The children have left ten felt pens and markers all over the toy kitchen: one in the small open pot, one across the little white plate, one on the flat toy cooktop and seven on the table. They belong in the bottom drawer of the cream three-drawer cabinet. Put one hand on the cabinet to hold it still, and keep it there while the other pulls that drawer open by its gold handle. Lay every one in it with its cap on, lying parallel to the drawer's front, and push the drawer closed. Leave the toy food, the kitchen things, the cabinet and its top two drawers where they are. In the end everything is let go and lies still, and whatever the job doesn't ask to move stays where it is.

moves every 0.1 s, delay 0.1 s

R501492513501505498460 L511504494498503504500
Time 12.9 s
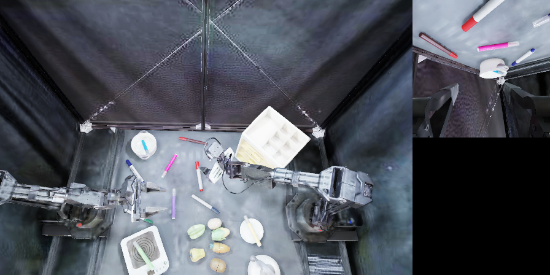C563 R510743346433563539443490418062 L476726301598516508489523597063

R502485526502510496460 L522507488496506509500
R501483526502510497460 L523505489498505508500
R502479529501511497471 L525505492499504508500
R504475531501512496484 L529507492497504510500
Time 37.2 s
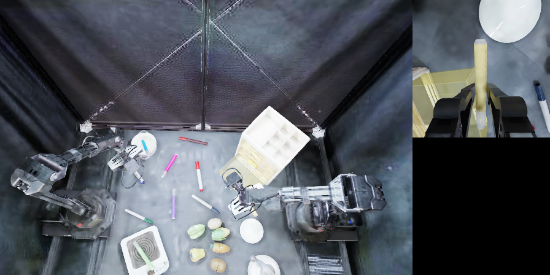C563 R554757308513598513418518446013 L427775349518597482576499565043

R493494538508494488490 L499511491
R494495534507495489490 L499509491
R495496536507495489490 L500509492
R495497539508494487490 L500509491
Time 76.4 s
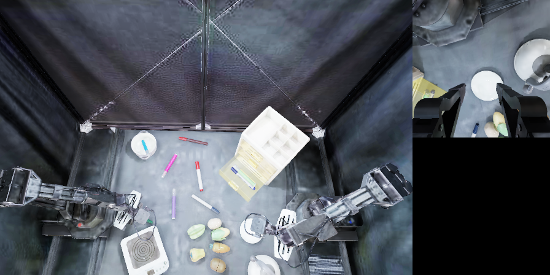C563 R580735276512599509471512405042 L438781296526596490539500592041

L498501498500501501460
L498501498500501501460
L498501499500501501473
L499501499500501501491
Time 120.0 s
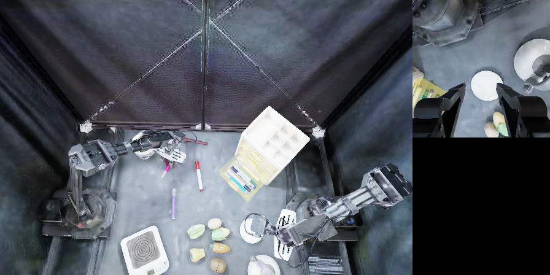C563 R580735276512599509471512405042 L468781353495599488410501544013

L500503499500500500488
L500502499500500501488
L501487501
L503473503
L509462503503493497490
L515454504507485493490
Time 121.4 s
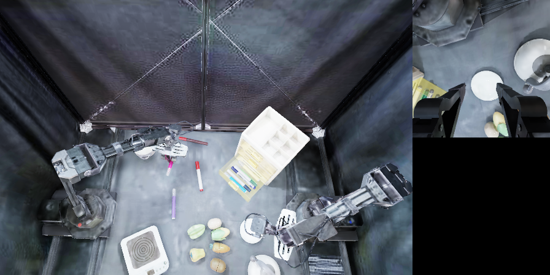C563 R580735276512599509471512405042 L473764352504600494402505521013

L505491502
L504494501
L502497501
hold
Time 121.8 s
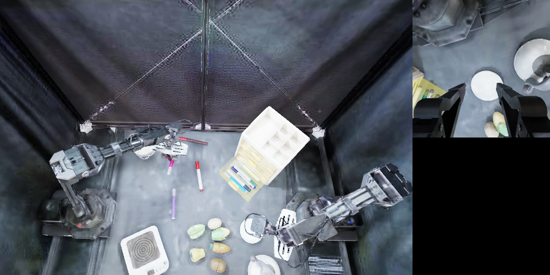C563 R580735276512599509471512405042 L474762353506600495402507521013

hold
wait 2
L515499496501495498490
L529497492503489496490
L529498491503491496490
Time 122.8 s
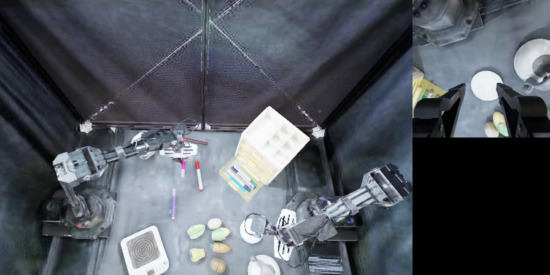C563 R580735276512599509471512405042 L489759349515599502401515502013

L537504489502488495490
L535504490501489495490
L535504490501489495490
L537504490501488494490
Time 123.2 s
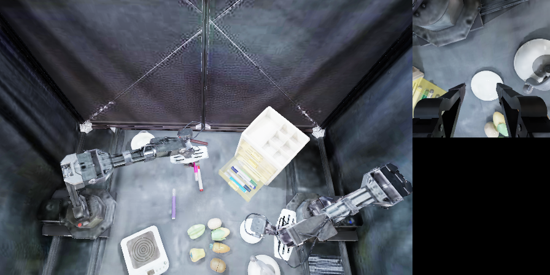C563 R580735276512599509471512405042 L503757345523597507404524484013

L534504491501488495490
L536503490501489494490
L537504490501488494490
L535504491501489494490
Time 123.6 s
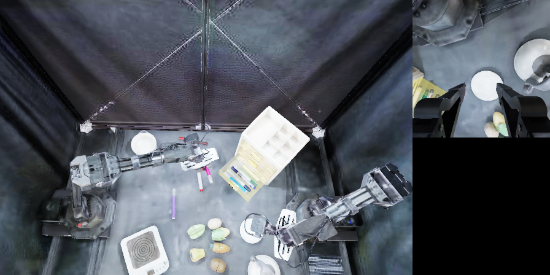C563 R580735276512599509471512405042 L516756342530594513411533469013

L536503490501489494490
L538503490501488494490
L535503490501490494490
L535504490500490493490
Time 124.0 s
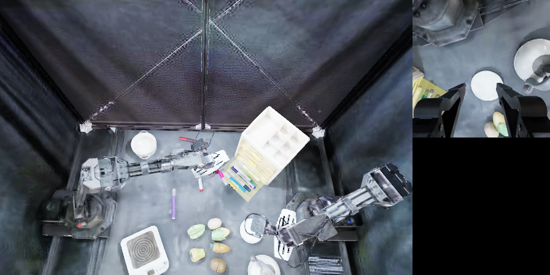C563 R580735276512599509471512405042 L528755339536592517419540457013

L537503490500489492490
L535504492500490493490
L536509495500491494490
L537516499500491494490
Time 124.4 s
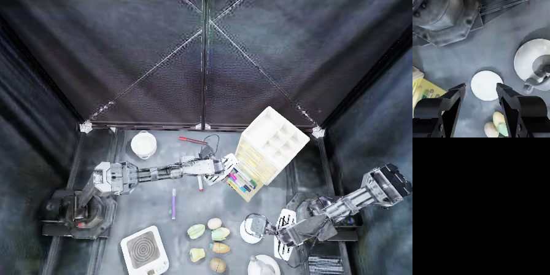C563 R580735276512599509471512405042 L542754335543587522432548444013

L532519501500492495490
L526525507501496497490
L521531513
L513528513
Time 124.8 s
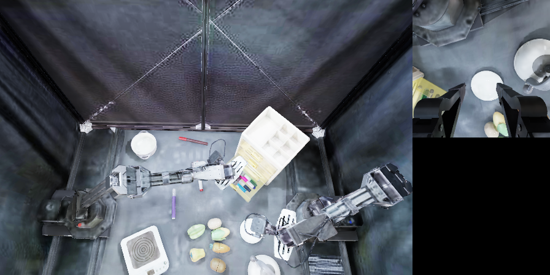C563 R580735276512599509471512405042 L553761336546585525439551439013

L509524515
L509523517
L507521517
L503517515
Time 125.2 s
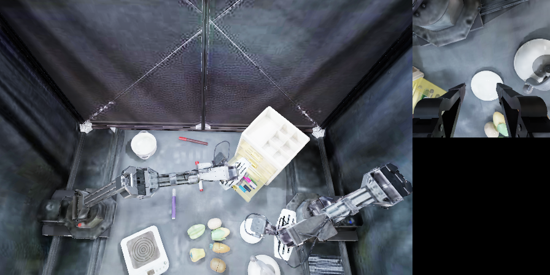C563 R580735276512599509471512405042 L556767338546585525439551440013

L501510510
L499506508
L498504507
L498503507
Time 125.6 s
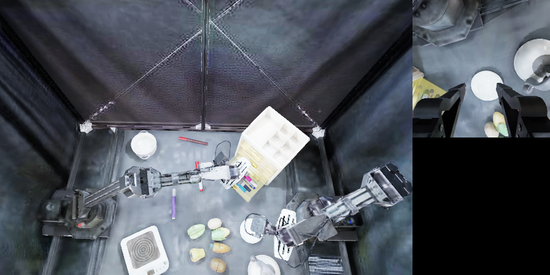C563 R580735276512599509471512405042 L557769339546585525439551440013

L498504507501500501514
L498504507501500501513
L498503507501500501510
L499502505
L499502503
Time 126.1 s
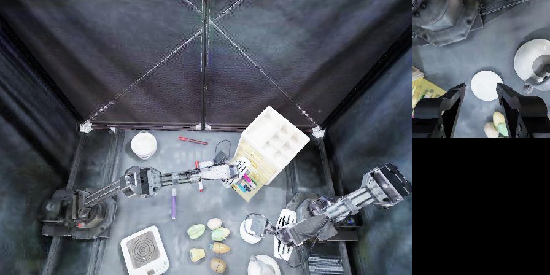C563 R580735276512599509471512405042 L557770340546585525438551440024

hold
L494490495
L489479490
L480462481
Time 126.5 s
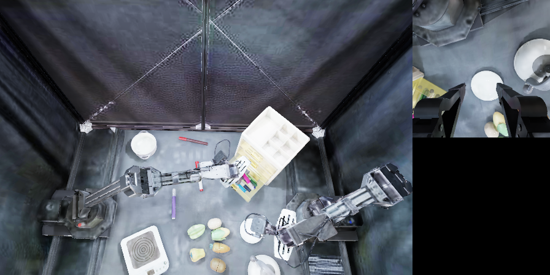C563 R580735276512599509471512405042 L555770341544586526437550440024

L476446474499501499500
L469454472498506503518
L465468473497510507518
L467481479496510508511
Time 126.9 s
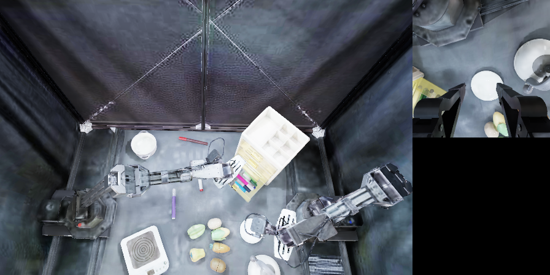C563 R580735276512599509471512405042 L547758335543587523434548442036

L464489481495510508500
L460493484495510509500
L462494487495509508500
L460497489495509508500
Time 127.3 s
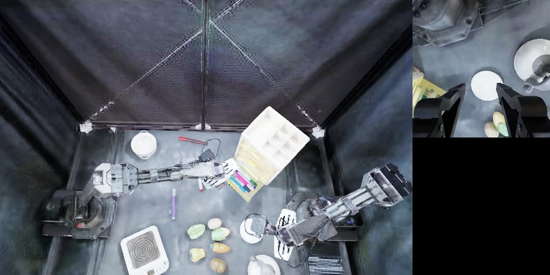C563 R580735276512599509471512405042 L534755329535593513421537451042

L458499488494510508500
L461500489494509507500
L461503488494510507500
L459506487494511508500
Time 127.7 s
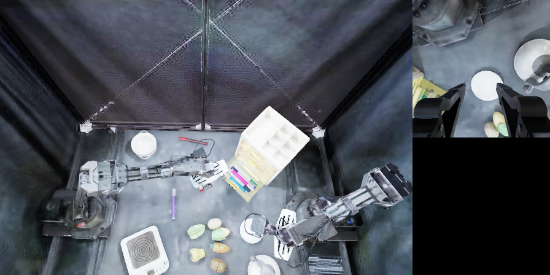C563 R580735276512599509471512405042 L522755326528596505413528459042

L462506488494509507500
L461507488493509507500
L459509487493510507500
L461510488493510507500
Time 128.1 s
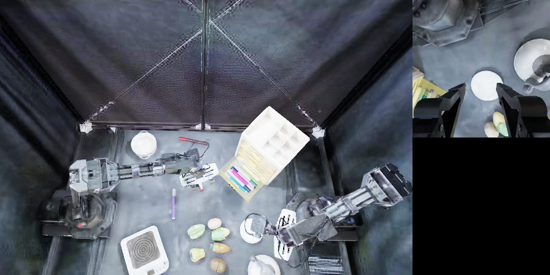C563 R580735276512599509471512405042 L510758322521598495406518470042

L461511488493510507500
L461511487492510507500
L464510488493508506500
L469510489493507505500
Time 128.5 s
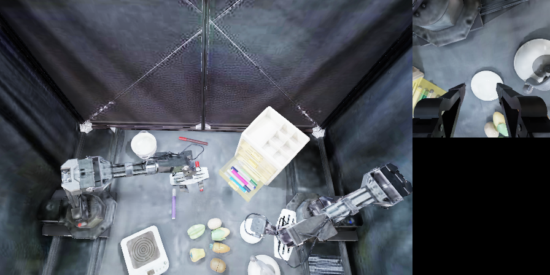C563 R580735276512599509471512405042 L498761319512598486402510483042

L473509490494505505500
L477508491495504504500
L481506492496503503500
L485505494497502503500
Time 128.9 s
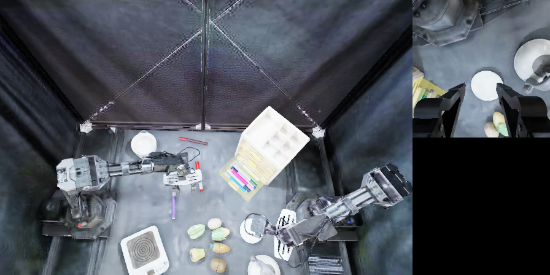C563 R580735276512599509471512405042 L490764316507598480401505490042

L487504494497502503500
L487505494497502502500
L486505493496502502500
L487505494496501502500
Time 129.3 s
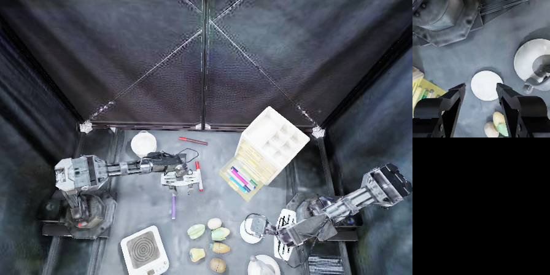C563 R580735276512599509471512405042 L487765316505597478400504494042

L487504494497501503500
L490504495498501502500
L493503495
L495502496
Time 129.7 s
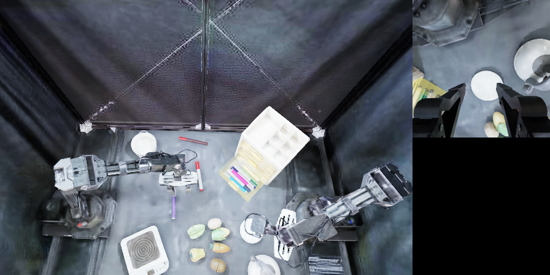C563 R580735276512599509471512405042 L485765315504597476400503495042

L495502496
L495502496
L495502496
L496501497
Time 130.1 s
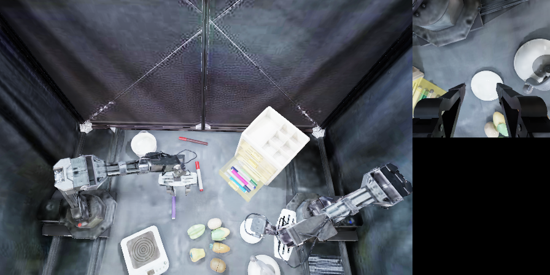C563 R580735276512599509471512405042 L484765315503597476400502495042

L498501498
hold
hold
hold
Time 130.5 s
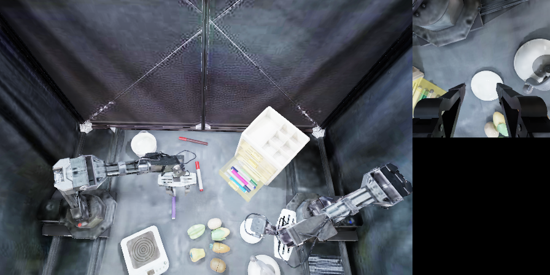C563 R580735276512599509471512405042 L484766314503597475400502495042

hold
L493506497
L488511493
L483519489500500501500
L482525486
L487526487
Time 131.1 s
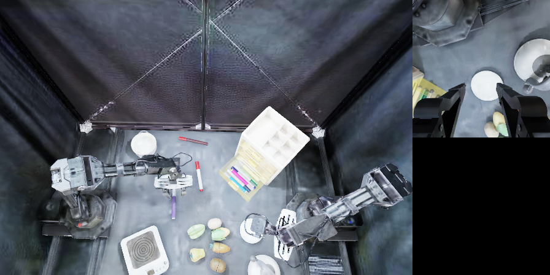C563 R580735276512599509471512405042 L478772312502597475400500493042

L493525487
L498520490
L498519492
L499517493
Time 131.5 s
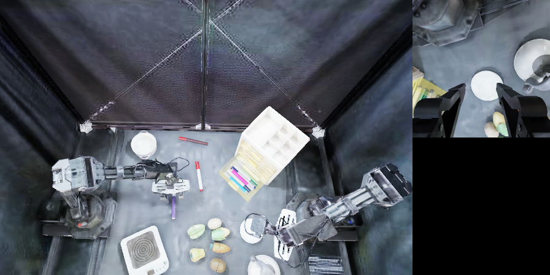C563 R580735276512599509471512405042 L477777310504597475400502493042

L498517493
L498512494
L498509495
L498507496
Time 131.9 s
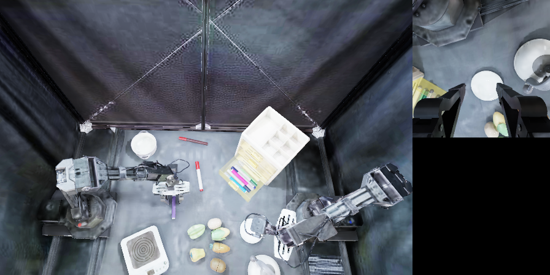C563 R580735276512599509471512405042 L477780309504597475400502493042

L498507496
L498506496499501502460
L498506496499501502460
L499504496500501501472
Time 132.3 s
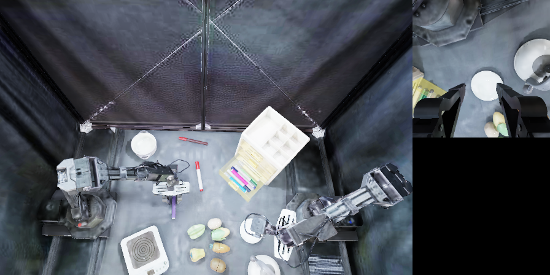C563 R580735276512599509471512405042 L477780309503597475400501493021

L500502497500501501488
L499502497500501501488
L500502497500501501488
L500490500
L500479503
L506466508500500494490
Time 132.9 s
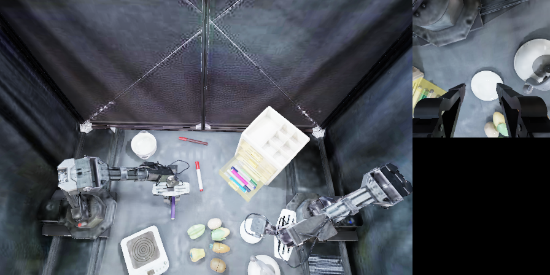C563 R580735276512599509471512405042 L475780308500597474400499495013

L514455513501499486490
L521451515502498481490
L523452515502497480490
L516468511501498486490
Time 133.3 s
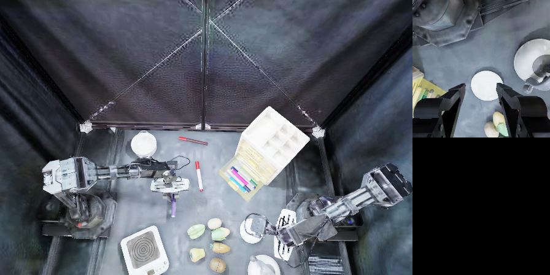C563 R580735276512599509471512405042 L479768310512596475401512496013

L509482509501498492490
L504490507501498496490
L503492507501498497490
L502492506501498498490
